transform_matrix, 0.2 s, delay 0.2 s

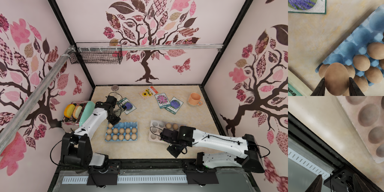R 67 -138 124, 0 0 -100, 70 -71 0, 49. L 277 254 121, 22 -4 -98, -70 -70 -13, 38. Camera -131 43 888, 64 0 -77, -1 -100 -1
right matrix: 0.715 0.699 0.001 0.067 0.699 -0.715 0.001 -0.138 0.001 0.000 -1.000 0.124; gripper: 0.049
left matrix: 0.677 -0.704 0.216 0.277 -0.715 -0.698 -0.035 0.254 0.176 -0.130 -0.976 0.121; gripper: 0.038

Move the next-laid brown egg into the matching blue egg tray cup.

right matrix: 0.715 0.699 0.001 0.068 0.699 -0.715 0.001 -0.138 0.001 0.000 -1.000 0.124
left matrix: 0.704 -0.684 0.194 0.279 -0.693 -0.721 -0.028 0.265 0.159 -0.115 -0.981 0.110; gripper: 0.033
